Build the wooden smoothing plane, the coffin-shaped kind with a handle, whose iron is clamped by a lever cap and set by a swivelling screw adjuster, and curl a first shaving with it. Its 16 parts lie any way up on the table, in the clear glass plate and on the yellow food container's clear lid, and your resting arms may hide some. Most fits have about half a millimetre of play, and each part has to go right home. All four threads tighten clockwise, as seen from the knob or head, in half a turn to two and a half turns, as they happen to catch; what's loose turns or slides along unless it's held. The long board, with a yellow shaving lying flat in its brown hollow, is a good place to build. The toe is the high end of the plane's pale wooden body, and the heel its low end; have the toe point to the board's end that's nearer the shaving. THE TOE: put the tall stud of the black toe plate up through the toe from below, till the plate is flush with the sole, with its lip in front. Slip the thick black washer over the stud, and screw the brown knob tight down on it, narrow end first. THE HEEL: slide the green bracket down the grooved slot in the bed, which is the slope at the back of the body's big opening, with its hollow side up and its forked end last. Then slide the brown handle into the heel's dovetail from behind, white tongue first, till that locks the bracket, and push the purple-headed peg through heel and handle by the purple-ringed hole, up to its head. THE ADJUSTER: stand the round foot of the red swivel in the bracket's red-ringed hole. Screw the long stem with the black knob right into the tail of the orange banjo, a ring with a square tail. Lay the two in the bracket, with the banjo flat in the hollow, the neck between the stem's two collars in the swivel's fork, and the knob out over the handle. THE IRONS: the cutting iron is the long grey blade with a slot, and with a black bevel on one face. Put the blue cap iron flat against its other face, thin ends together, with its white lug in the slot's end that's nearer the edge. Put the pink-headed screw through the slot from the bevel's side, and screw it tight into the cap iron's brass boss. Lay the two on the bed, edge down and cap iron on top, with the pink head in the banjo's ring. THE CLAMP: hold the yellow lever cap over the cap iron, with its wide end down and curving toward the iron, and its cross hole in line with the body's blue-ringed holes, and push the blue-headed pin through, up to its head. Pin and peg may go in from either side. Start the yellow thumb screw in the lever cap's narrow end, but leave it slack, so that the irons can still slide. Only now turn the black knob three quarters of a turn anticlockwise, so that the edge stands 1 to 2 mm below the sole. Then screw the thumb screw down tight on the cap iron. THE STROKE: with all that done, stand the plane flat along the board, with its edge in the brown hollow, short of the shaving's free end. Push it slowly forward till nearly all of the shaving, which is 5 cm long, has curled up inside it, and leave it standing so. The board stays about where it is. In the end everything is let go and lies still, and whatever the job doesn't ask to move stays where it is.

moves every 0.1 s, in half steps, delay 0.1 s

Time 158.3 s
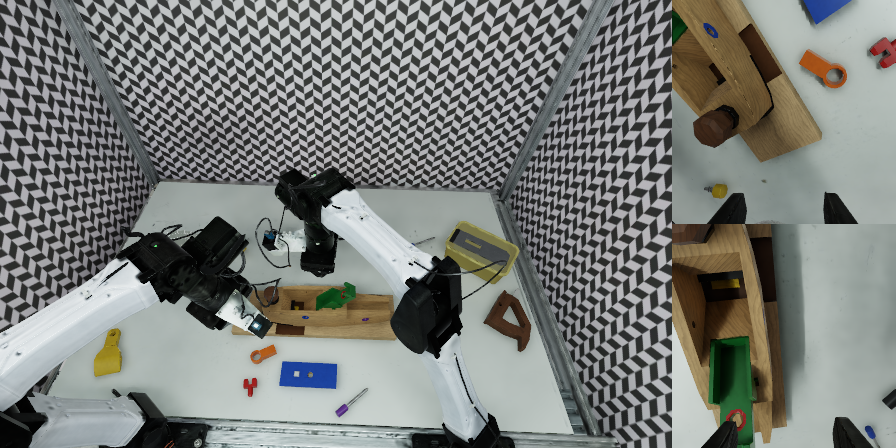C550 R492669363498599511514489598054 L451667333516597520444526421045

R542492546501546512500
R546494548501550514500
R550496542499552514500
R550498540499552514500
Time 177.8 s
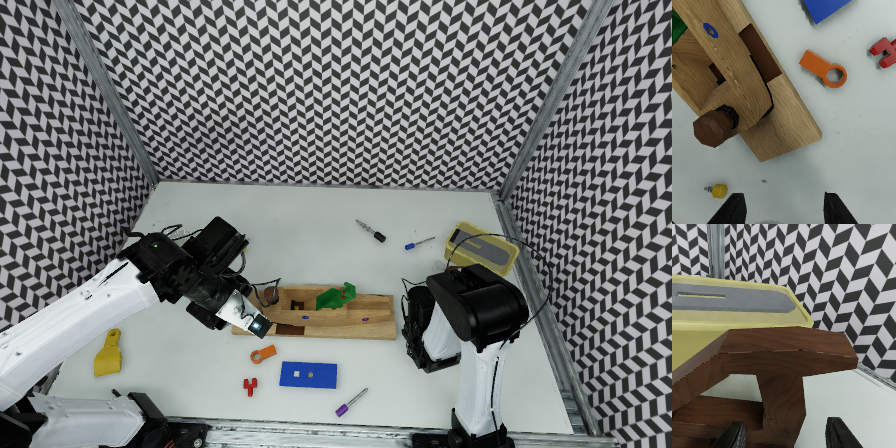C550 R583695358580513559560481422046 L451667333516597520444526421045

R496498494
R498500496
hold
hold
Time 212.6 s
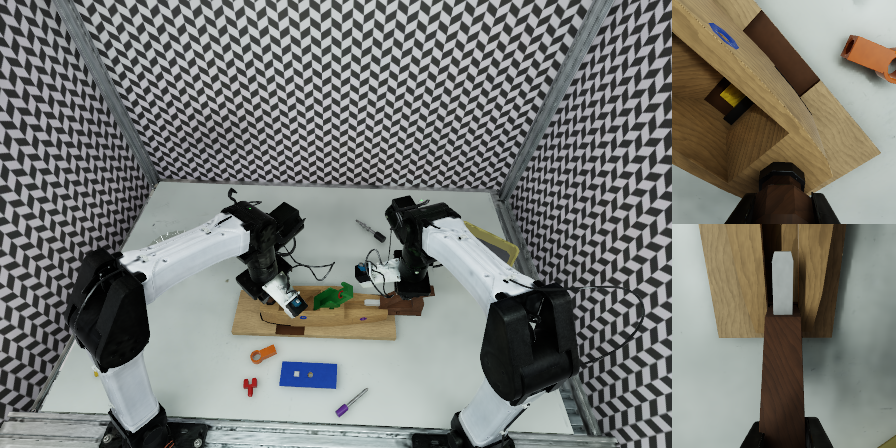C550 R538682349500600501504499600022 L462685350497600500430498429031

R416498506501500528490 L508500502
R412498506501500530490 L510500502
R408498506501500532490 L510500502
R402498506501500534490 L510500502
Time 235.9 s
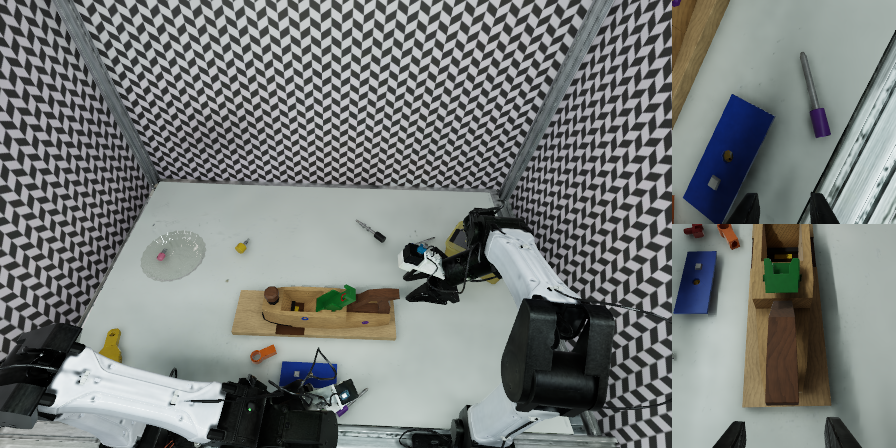C550 R537672347428570504506501600045 L490690293539582541544522413030

L535514476489468442500
L535512486490472448500
L538504490492476456500
L538502498497484466500
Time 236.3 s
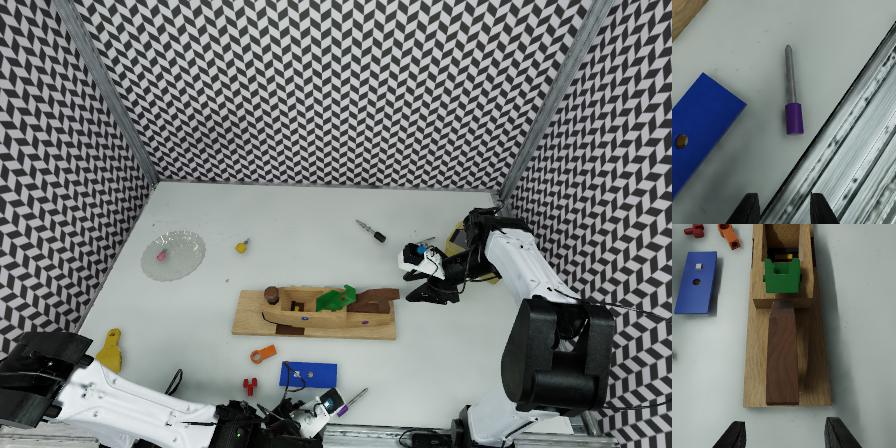C550 R537672347428570504506501600045 L491696289548578541557507418030

L534500506501488474500
L530500511503492478500
L527498513505492482500
L525500515505494484500
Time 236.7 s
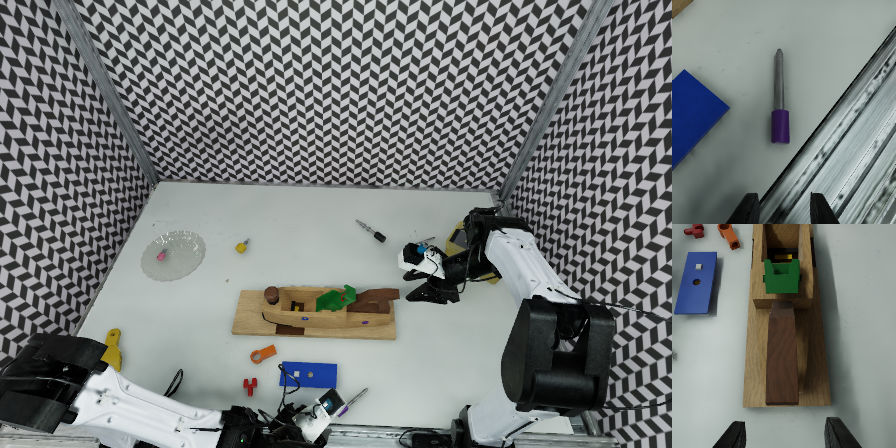C550 R537672347428570504506501600045 L493699288551576540559502420030

L523500517505494486500
L521502519505494486500
L519496513505496488500
L518492509505496488500
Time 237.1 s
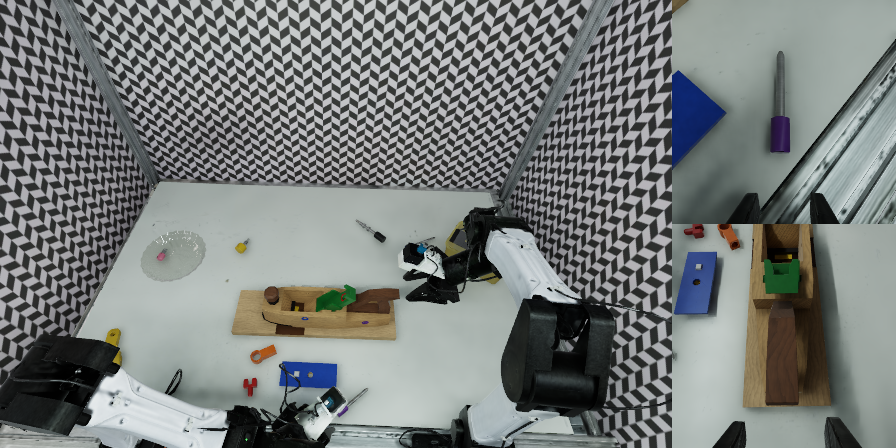C550 R537672347428570504506501600045 L494701290552575541561501421030

L516488507506498490500
L514488507508498490500
L512488507508498492500
L512488509508498492500
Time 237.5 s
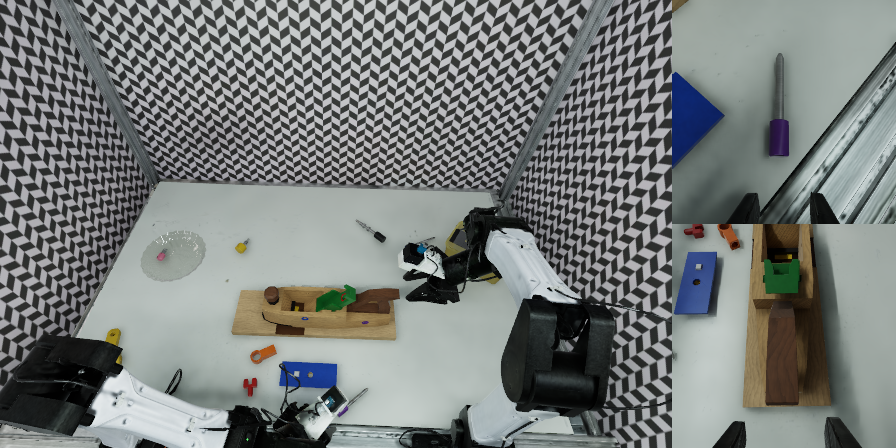C550 R537672347428570504506501600045 L495701290553574541561500421030

L510490508506498494500
L506494506506498496500
L502496504
hold
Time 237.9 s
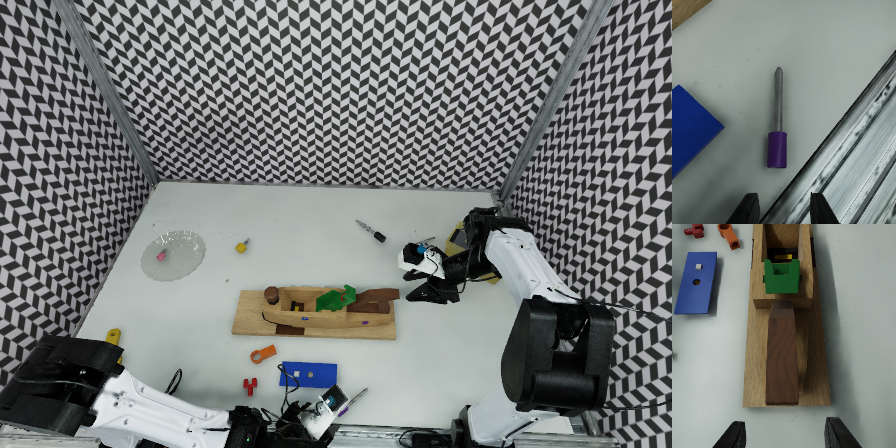C550 R537672347428570504506501600045 L497699291555572543562500422030

hold
hold
hold
hold
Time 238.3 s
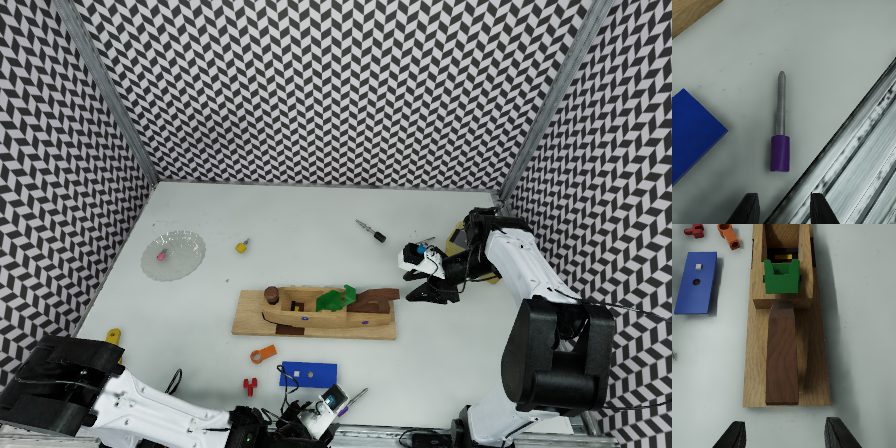C550 R537672347428570504506501600045 L497699291555571544562501422030

L508512510500504500500
L515520517500506500500
L517520515500506500500
L518514507498506498500
L522508499496508496500
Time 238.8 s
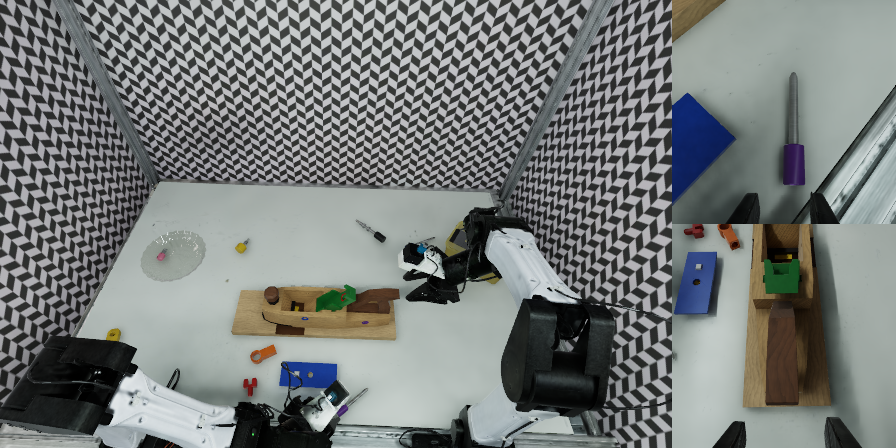C550 R537672347428570504506501600045 L497702294554571546562504421030

L522510499496506496500
L520514501496504498500
L520514501494504498500
L520512501494504498500
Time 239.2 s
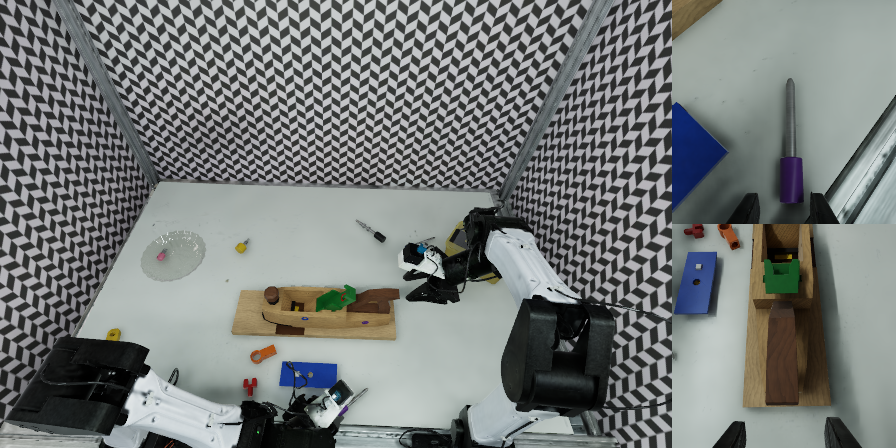C550 R537672347428570504506501600045 L499705295554571545561504421030

L520506499494504496500
L522504497494504496500
L524504497494504494500
L522502497494504494500
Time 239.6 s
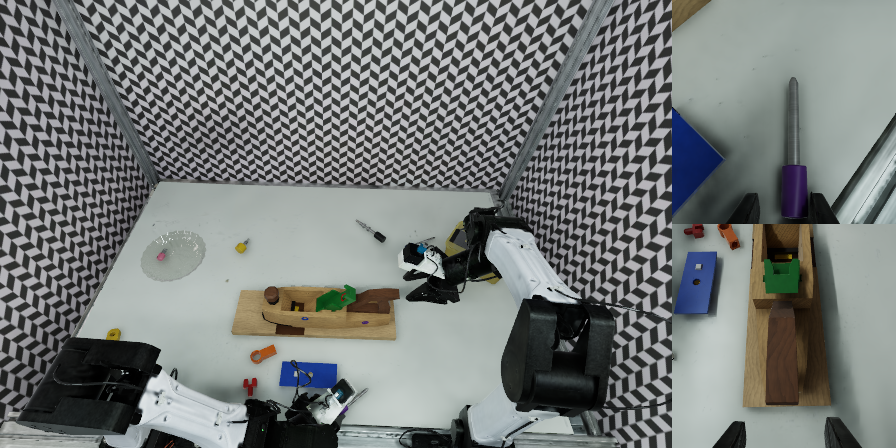C550 R537672347428570504506501600045 L500706297554571545561504421030

L520498495494504494500
L518496493494504496500
L516496493494504496500
L514498493494504496500
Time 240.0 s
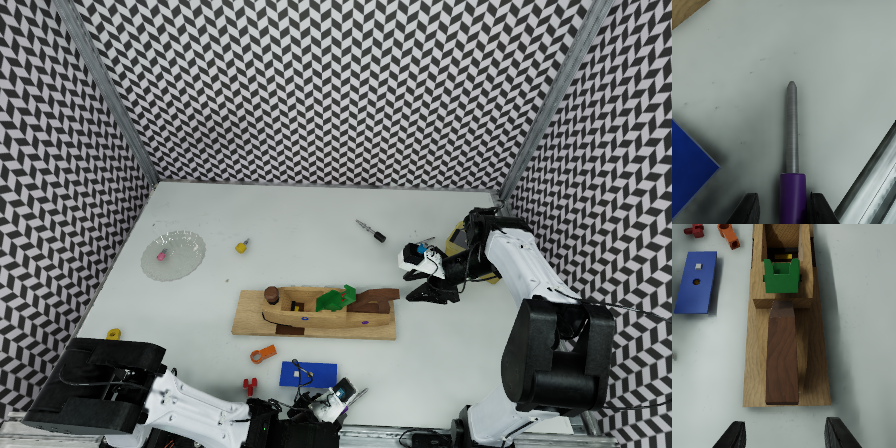C550 R537672347428570504506501600045 L500707297555571545561504421030

L514498493494502496500
L512496493
L510496494
L508496496
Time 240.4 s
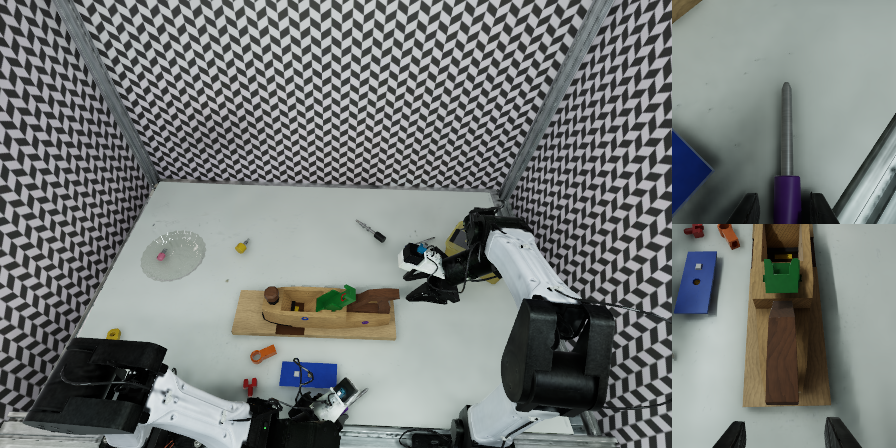C550 R537672347428570504506501600045 L502707296556571543560502420030

L506496498
hold
hold
hold
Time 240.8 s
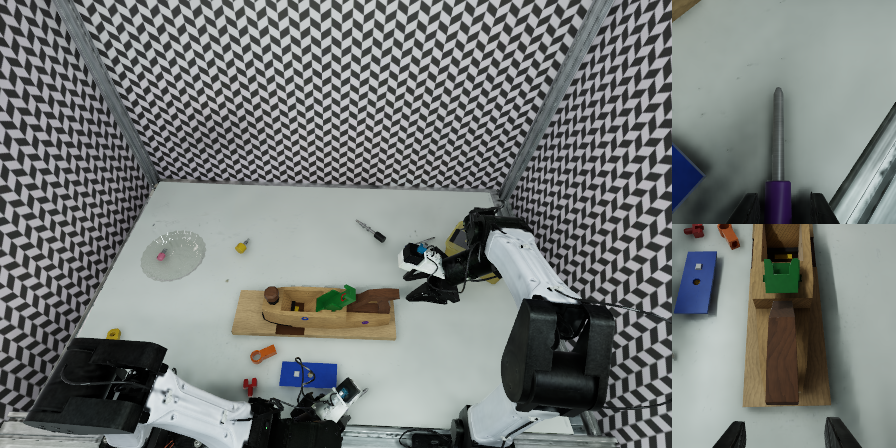C550 R537672347428570504506501600045 L502706296556571542559501420030

hold
L498502500502500502470
L498502500502500502470
L498502500502500502488
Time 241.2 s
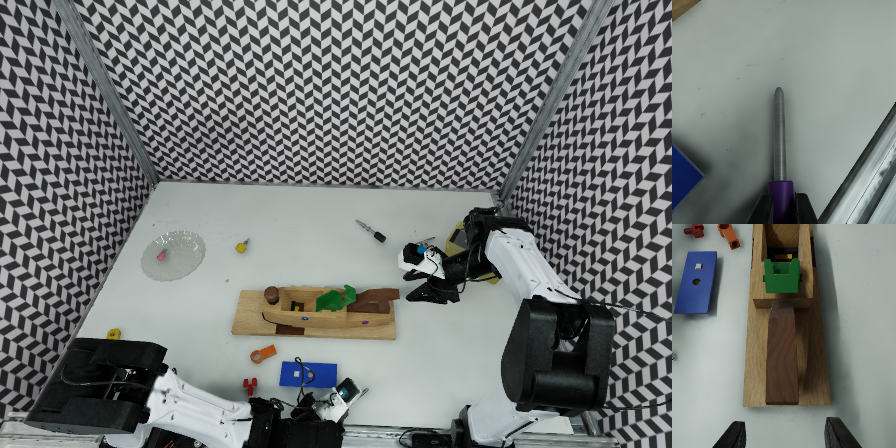C550 R537672347428570504506501600045 L503706296556571542560500420013

L496502502502500502488
L496502502502500502488
L496502502
hold
L496502502
L496500502
L496502502
L496500502
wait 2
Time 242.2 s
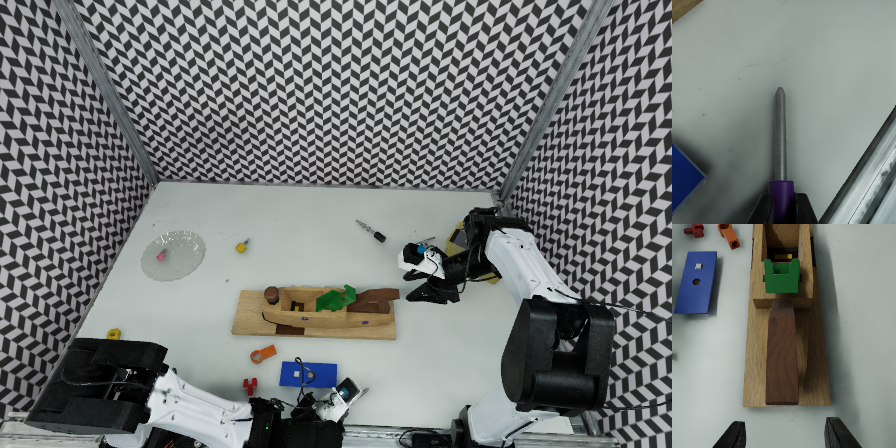C550 R537672347428570504506501600045 L502706296556571543560501420013

R482512501 L498492500
R466524499 L498482500
R466528499 L500456502498498500490
R472528497 L502430504498496500490
R484524505 L517426511494482498490
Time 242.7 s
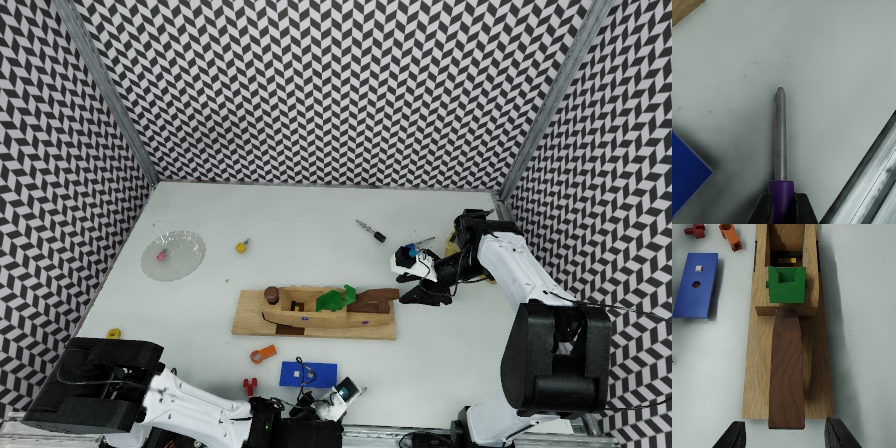C550 R533674346428570503505500600045 L502703296554572543560503420013

R486522505 L527438519492468498490
R484522501 L523468529490454504490
R484524499 L514494537492448508490
R484524499 L504510542494444510490
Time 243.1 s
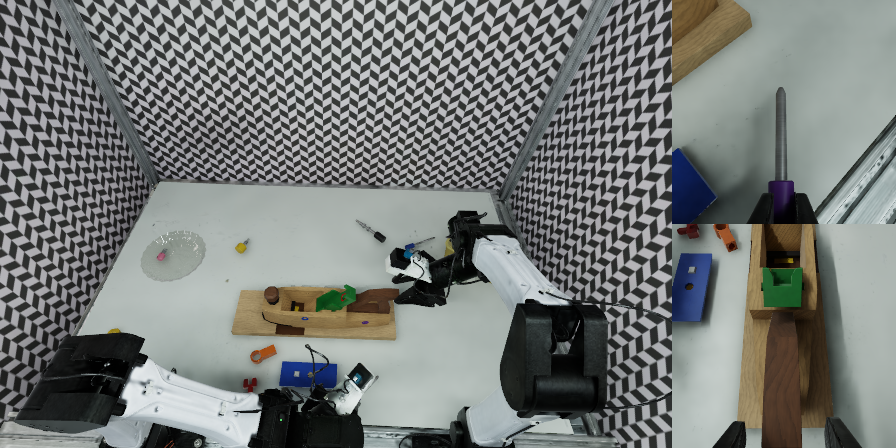C550 R531676347428570504505500600045 L509694299548573549572499431013

R486524501 L500510544496444508490
R490518500 L502506546498442504490
R494516500 L504502548500442502490
R496514498 L504504550504442500490
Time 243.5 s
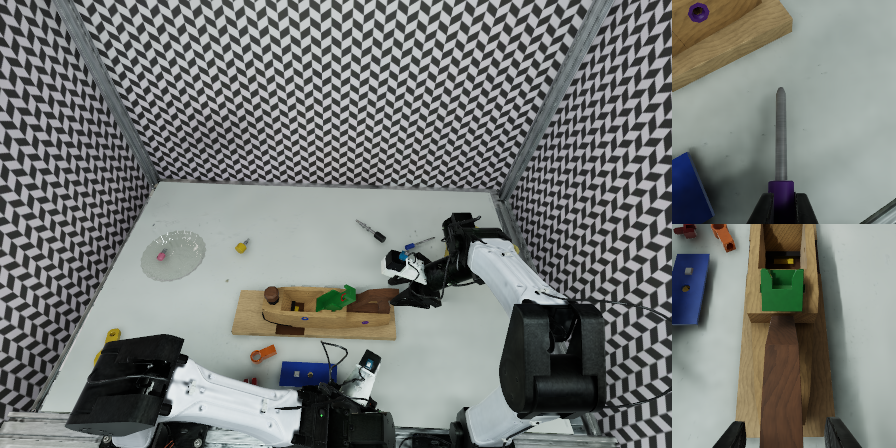C550 R529677348428570504506500600045 L513696304531575558588501452013

R496514496 L500506552508442500490
R496514494 L494508552510446500490
R496512494 L492506550510452500490
R498510496 L488504545510460500490
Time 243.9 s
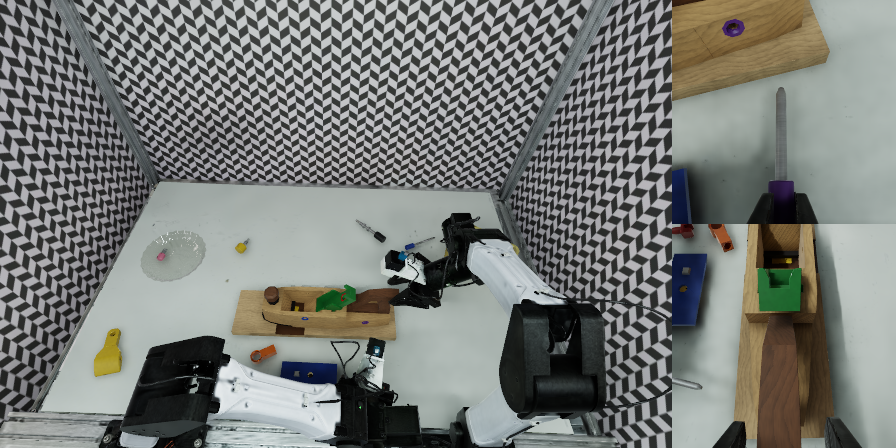C550 R529678347428570504506500600045 L516697311516573566597501475013

R500504498 L488500535508470500490
R500502500 L487498529508478502490
L487498525506484502490
L491500526506488502490
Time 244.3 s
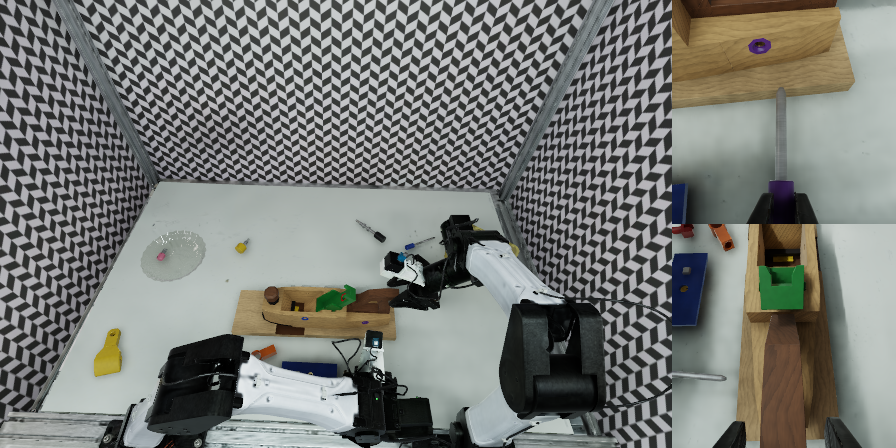C550 R529678347429570504507501600045 L516698315509572569599500487013

L493502526506488502490
L495502526506488502490
L497502524506490502490
R500500500500498500460 L495500516504492502490
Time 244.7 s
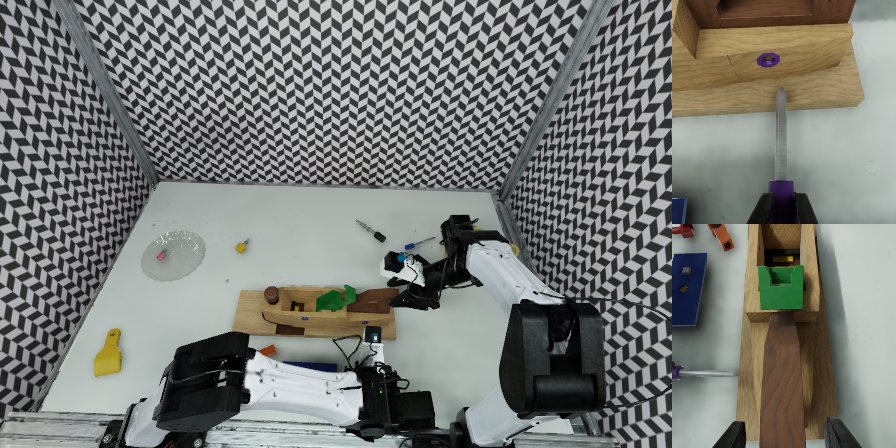C550 R529678347429570504507501600045 L516698318506571571600500491013

R500500500500498500460 L493498512504494502490
R500500500500498500476 L494498508
R500500500498498500479 L494498508
R500500500500498500479 L494498506
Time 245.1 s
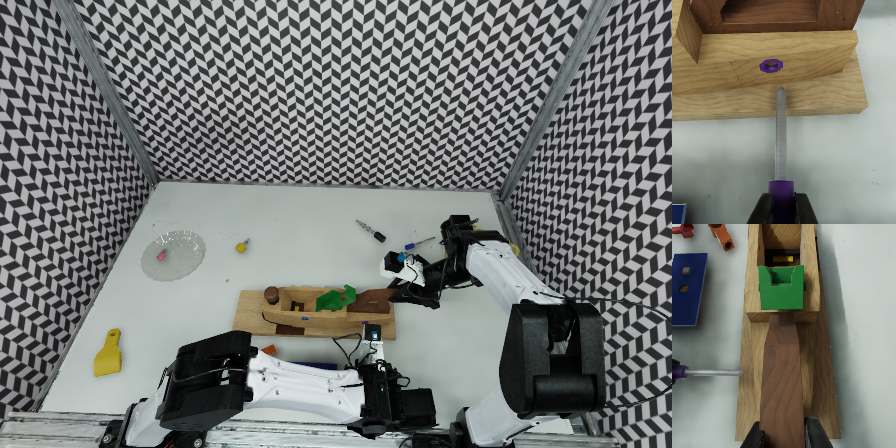C550 R529678347429570504507501600022 L516698319506570571600500492013

R500500500500498500479 L494500506
L494500506
L496500506
L498500504
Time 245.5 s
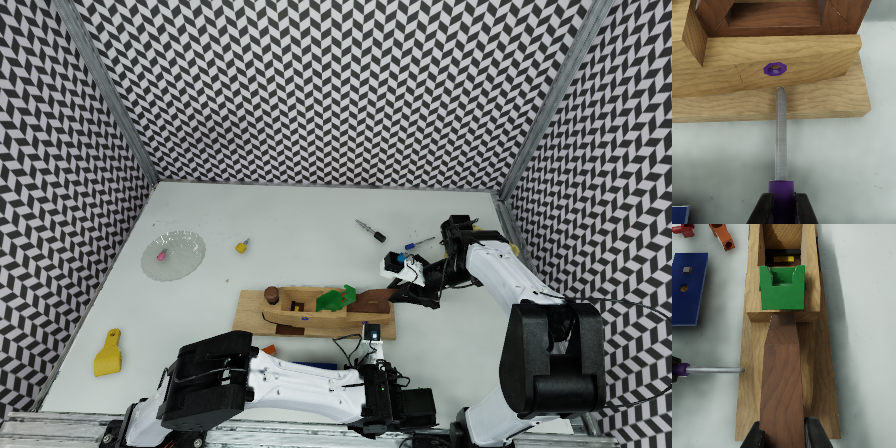C550 R529678347429570504506501600022 L515698319504569572600501493013

hold
hold
hold
hold
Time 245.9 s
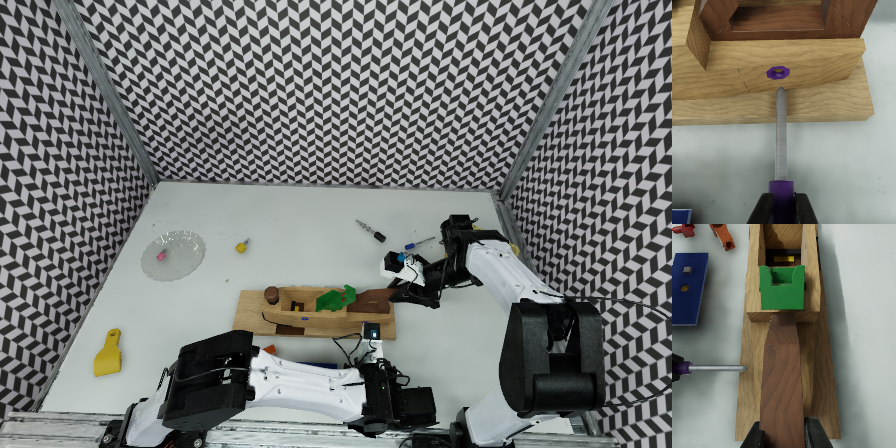C550 R529678347429570504506501600022 L515698320504569572600501494013

hold
L498500498
L498498496502500500490
L498498502
L496498506
L496500510
L499500512
L498500510
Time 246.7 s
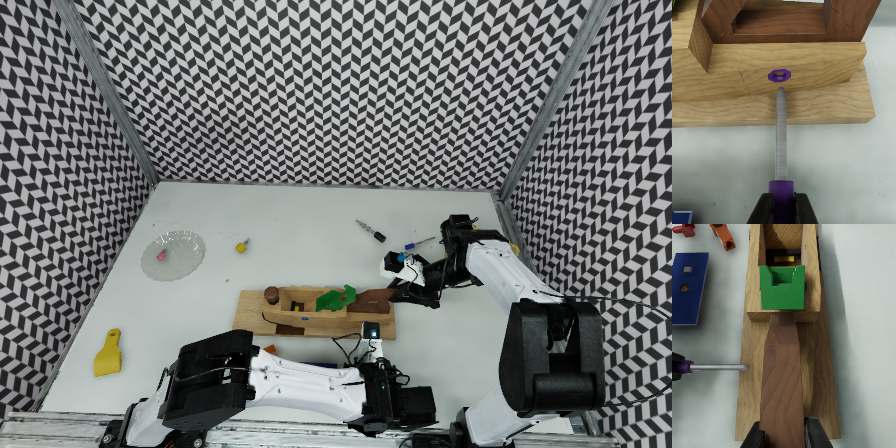C550 R529678347429570504506501600022 L515698321503569573600501495013

L498500506
hold
hold
hold
L502500504
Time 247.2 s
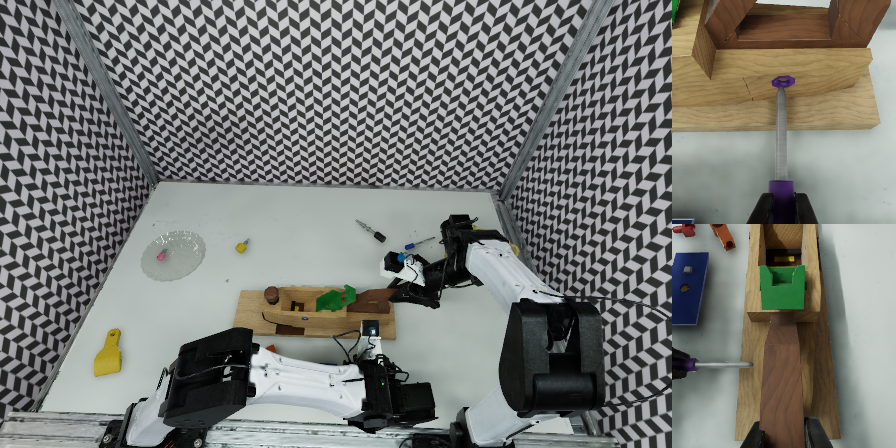C550 R529678347429570503506501600022 L515698321503569573600501495013

L502500508
L500500510
L501500512
L501500512
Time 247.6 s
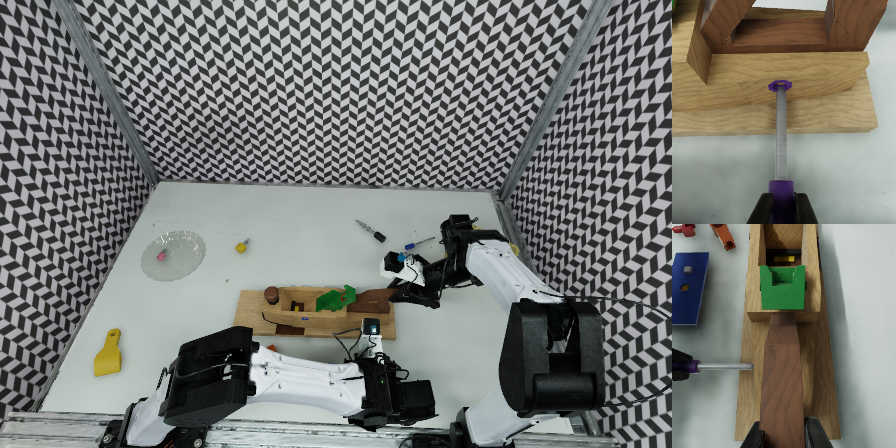C550 R529678347429570503506501600022 L515698322503569573600502494013

L501500512
L500502510
L500502510
L500502510
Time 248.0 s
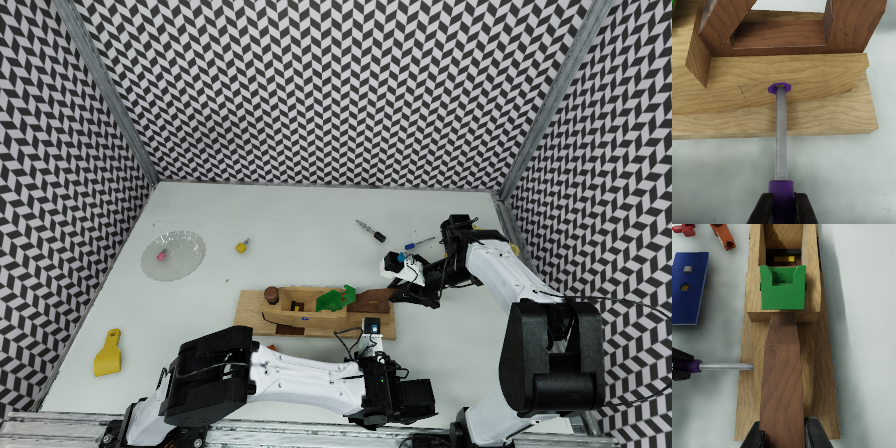C550 R529678347429570504506501600022 L515698322503568573600502493013

L500502510
L500502510
L500502510
L500502508
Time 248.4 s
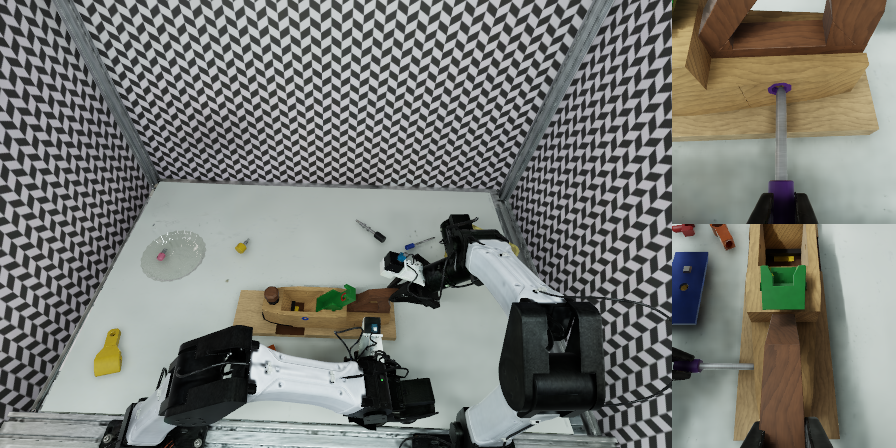C550 R529678347429570504506500600022 L515697323503568573600503493013

hold
L500502494
L499502486
L497502484
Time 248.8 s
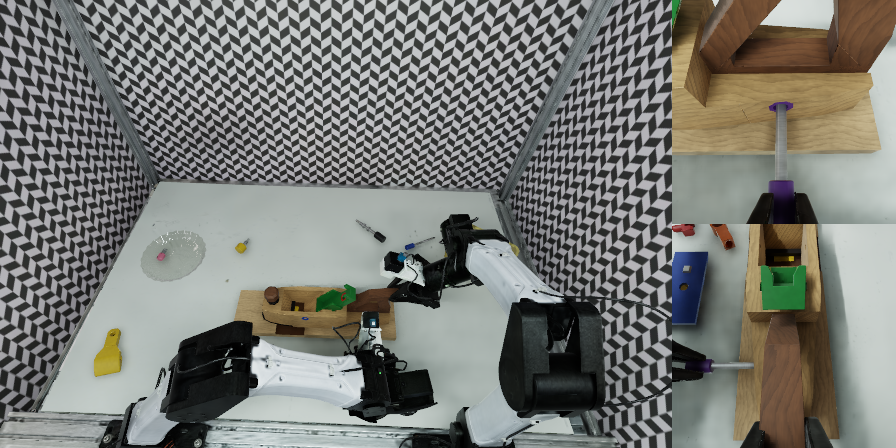C550 R529678347429570504505500600022 L515697326503567574600501495013

L497502488
L497502488
L499502488
L499502488
L500502490
L500502492
L500502494
L500500496
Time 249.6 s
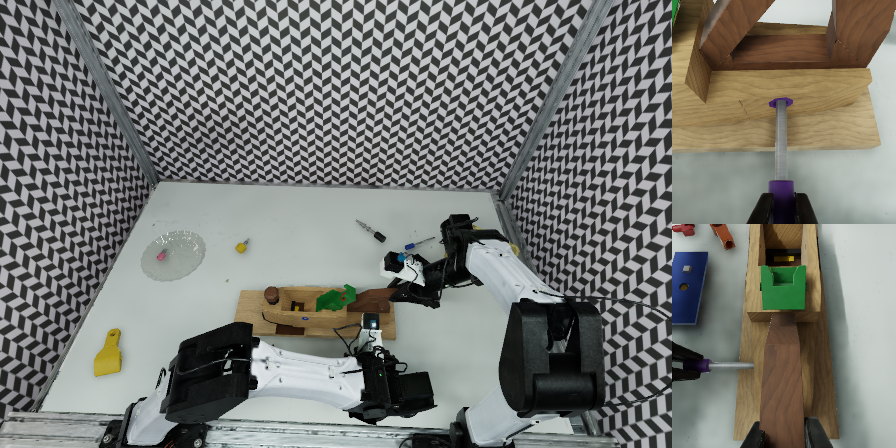C550 R529678347429570504505500600022 L515697325503567574600501494013

hold
hold
hold
hold
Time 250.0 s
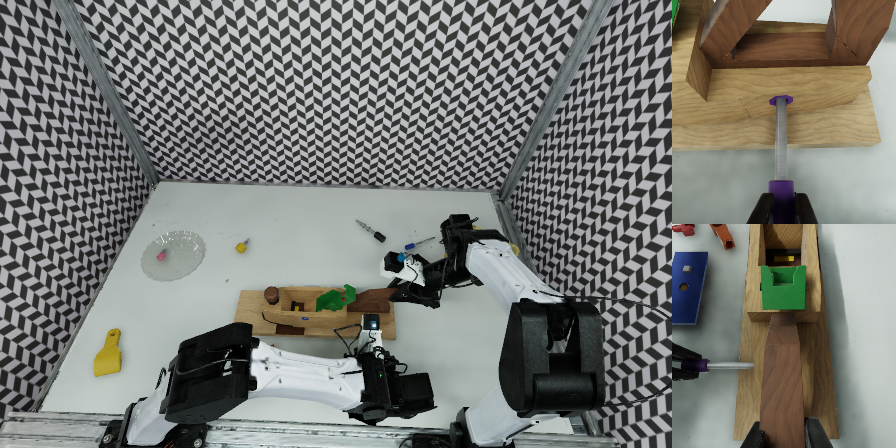C550 R529678347429570504505500600022 L515697325503568574600502494013

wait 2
L500502502
L500502506
L500502508
L501500512
L501500514
L501502516
L503502518
L503502520
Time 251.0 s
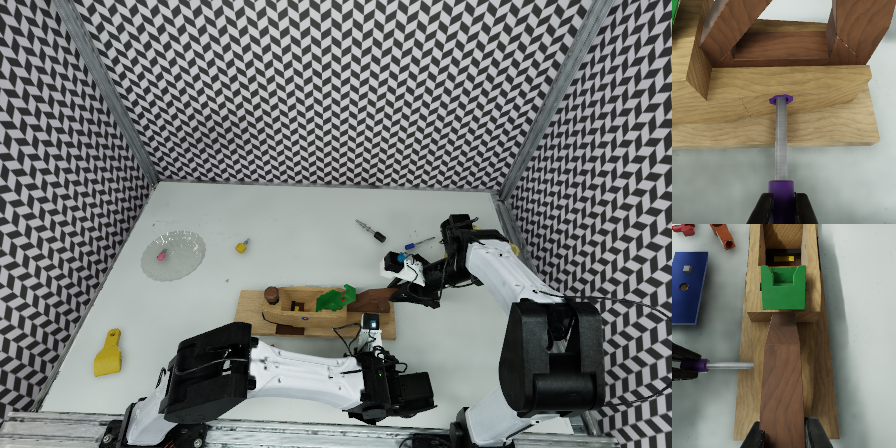C550 R529678347429570504505500600022 L515697325503568573600501494013

L503502526
L501502532
L501502530
L503502534
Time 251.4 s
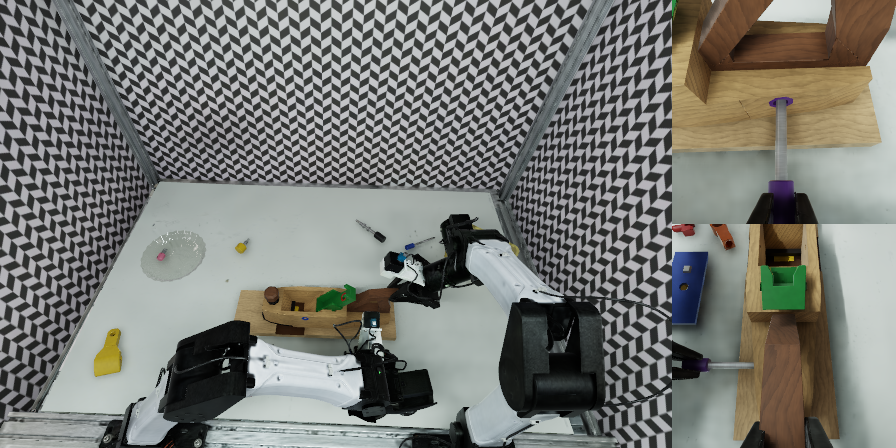C550 R529678347429570504505500600022 L515697326503569572600502493013

L502504536
L503502532
L503502534
L504502536
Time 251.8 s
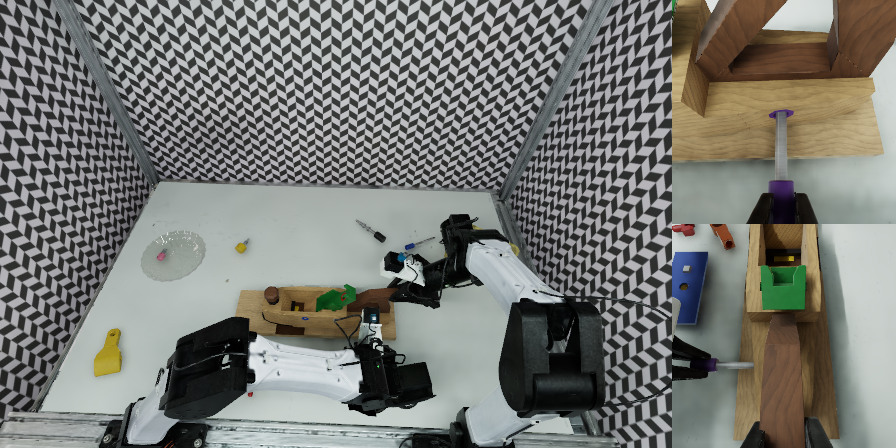C550 R529678347429570504505500600022 L515697328503569572600502493013

L503502532
L503502532
L503502532
L503504532
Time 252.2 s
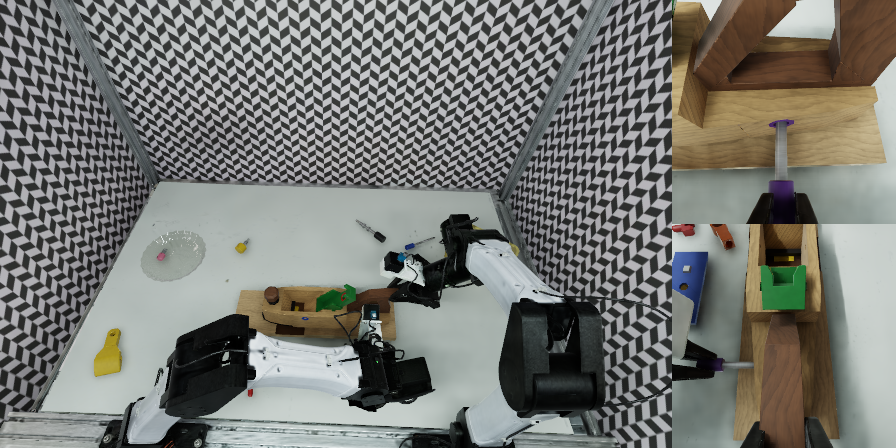C550 R529678347429570504505500600022 L515697329503569572600503493013

L504502536
L504502538
L504504540
L504504544506496498490
